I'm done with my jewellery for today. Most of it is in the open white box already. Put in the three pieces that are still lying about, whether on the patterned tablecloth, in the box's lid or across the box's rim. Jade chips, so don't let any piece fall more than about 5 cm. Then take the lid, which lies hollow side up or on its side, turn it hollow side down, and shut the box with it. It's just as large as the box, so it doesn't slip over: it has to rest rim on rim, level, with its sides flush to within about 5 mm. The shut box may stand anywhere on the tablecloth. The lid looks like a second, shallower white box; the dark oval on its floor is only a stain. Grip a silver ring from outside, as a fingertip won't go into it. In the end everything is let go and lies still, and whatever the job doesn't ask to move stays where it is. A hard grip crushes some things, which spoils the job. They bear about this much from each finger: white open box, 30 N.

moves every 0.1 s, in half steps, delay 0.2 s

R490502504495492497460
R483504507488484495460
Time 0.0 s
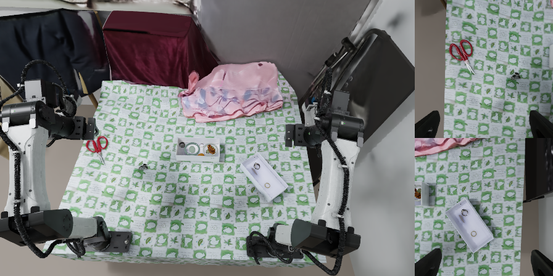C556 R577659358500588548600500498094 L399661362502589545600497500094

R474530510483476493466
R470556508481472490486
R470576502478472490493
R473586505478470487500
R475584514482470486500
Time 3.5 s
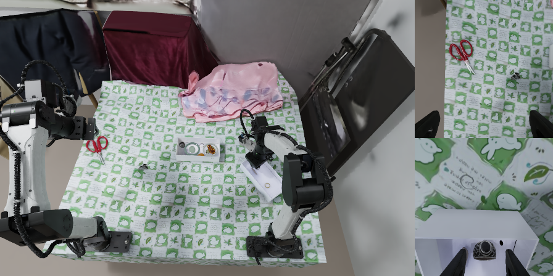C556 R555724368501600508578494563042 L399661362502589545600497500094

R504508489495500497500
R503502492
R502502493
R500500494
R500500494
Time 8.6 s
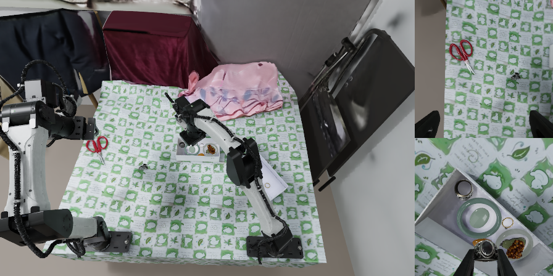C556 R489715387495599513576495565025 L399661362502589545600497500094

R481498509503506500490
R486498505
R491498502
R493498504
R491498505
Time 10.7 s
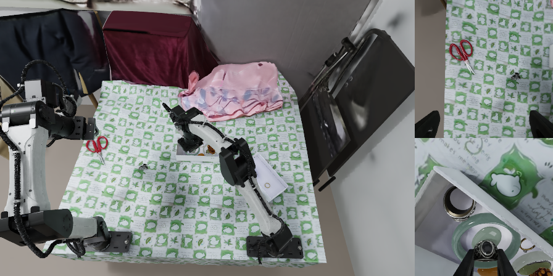C556 R487728386500600509578494563025 L399661362502589545600497500094

R494474505511498509490
R496478504509500508490
R496478504508498506490
R496478504508498506490
R496478504505500506490
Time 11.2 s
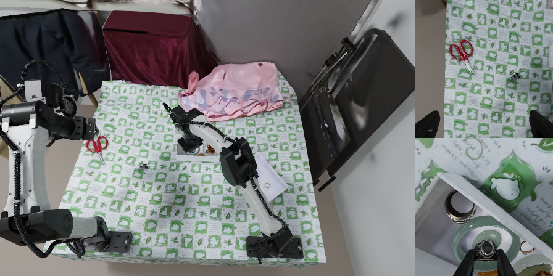C556 R487728387499599511578494562025 L399661362502589545600497500094

R496478504505500506490
R496478504505500506490
R494478505507500507490
R496478504505500506490
R496478504505500506490
R494478505504498504490
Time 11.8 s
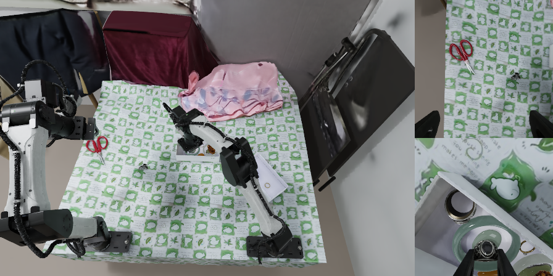C556 R487728387498599511578494562025 L399661362502589545600497500094

R497482503
R497486503
R499492501
hold
hold
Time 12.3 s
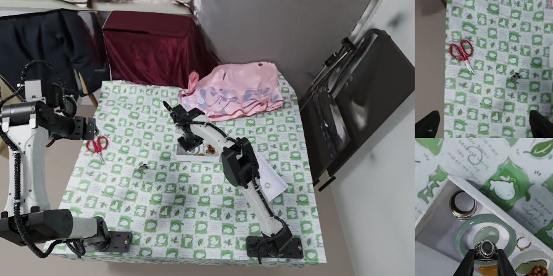C556 R486726387497599513578494562025 L399661362502589545600497500094

hold
R499480501500500500517
R499462501501500501517
R499446501501500501513
R503446495
R528438478495508497500
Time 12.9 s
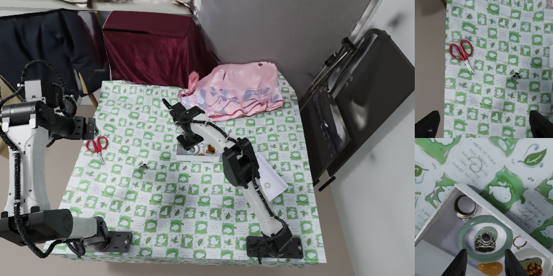C556 R485722389495599516578494562040 L399661362502589545600497500094

R553438464490516495500
R580466448486526496500
R593488442486534496500
R595512451487538498500
R586520467491542502500
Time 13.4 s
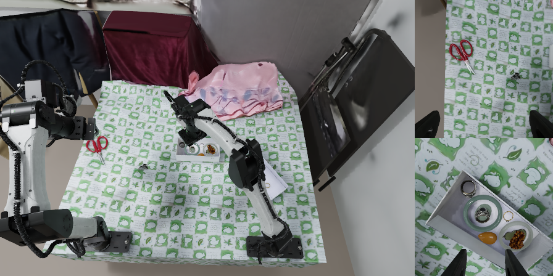C556 R490709384495599516581495559041 L399661362502589545600497500094

R577524472494542505500
R568522474496540504500
R568516472497542505500
R570516470497544505500
R566516471497540505500
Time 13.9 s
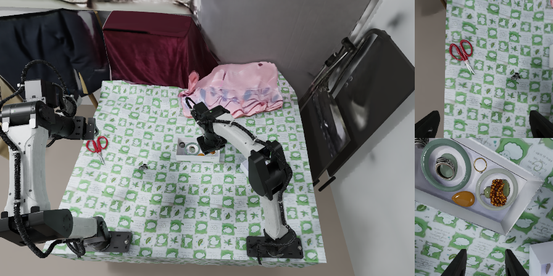C556 R508710374499599510592497540041 L399661362502589545600497500094

R568516472496542504500
R571518469496544504500
R563520471494538502500
R566520469494542502500
R570520465493544504500
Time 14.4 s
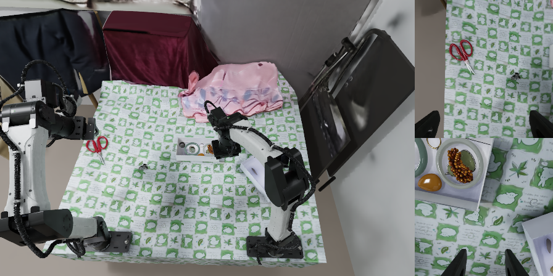C556 R522710368499599510598499518041 L399661362502589545600497500094

R559522467491538502500
R563518466493542501500
R566520463491544502500
R555522465490538501500
R560520465490542501500
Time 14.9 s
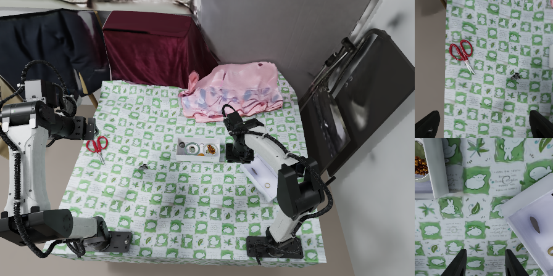C556 R533711362499600510600502495041 L399661362502589545600497500094

R560520463490544501500
R575524452490552501500
R580520451490556501500
R574520454490554501500
R569520455489554502500
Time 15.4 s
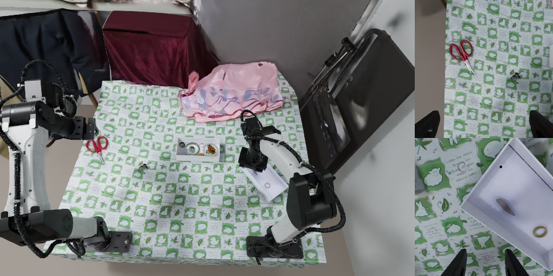C556 R546712356499600508595503469041 L399661362502589545600497500094

R568522456489556502500
R568522456490556504500
R550538463491546502500
R536552471491534502500
R520558480491524502500
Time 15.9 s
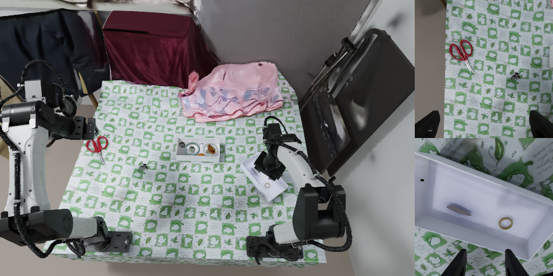C556 R561712350501600507580504440041 L399661362502589545600497500094

R516554488494520502500
R515546492494518502500
R509542492493512501500
R504540489490508501500
R502542485489506502500
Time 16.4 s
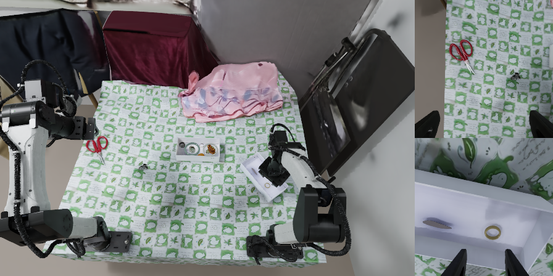C556 R565718348500600507572505431041 L399661362502589545600497500094

R500546482486506502500
R500548479486504502500
R500546479484504500500
R500538479484504500500
R501532483486504502500
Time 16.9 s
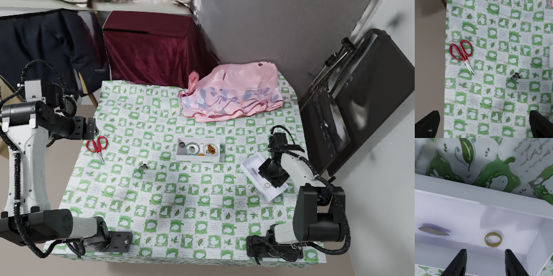C556 R565721348500600508572506430041 L399661362502589545600497500094

R501530483486506502500
R500530482486506502500
R501530480484504500500
R501524483487504501500
R501514489493504501500
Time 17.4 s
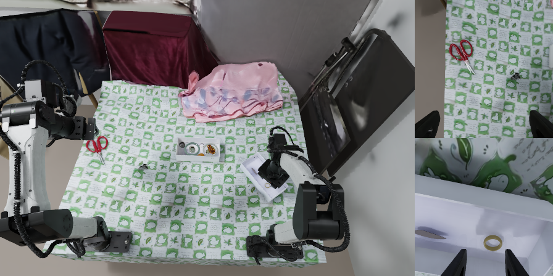C556 R565723347500600506571504430041 L399661362502589545600497500094

R500506494
R502502496
hold
hold
hold
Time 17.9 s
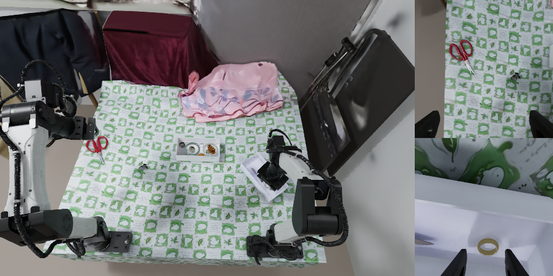C556 R565726345500600502570502429041 L399661362502589545600497500094

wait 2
R501506499
R501512499
R503514500
R501510501
R501504504
R500502506
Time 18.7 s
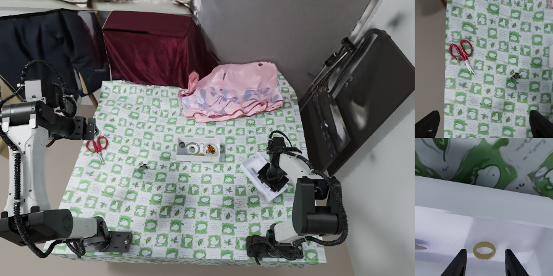C556 R565727345500600501569501428041 L399661362502589545600497500094

R500500506
R500500506
R500500503
R498500504
R500500503
R500500503
R500500503
hold
R500500503501498499471
R499500501500498500471
R500500500499498499484
R499500499499498499490
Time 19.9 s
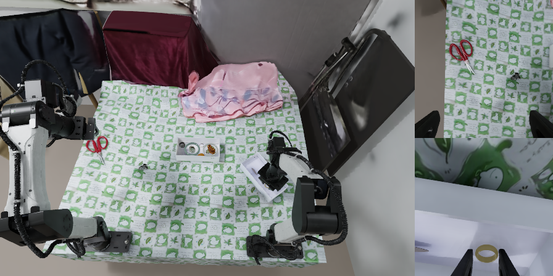C556 R565728345499600502569502428025 L399661362502589545600497500094

R499500499500498500490
R500500497500498500490
R501476499
R499452499
R496408501
R493368504
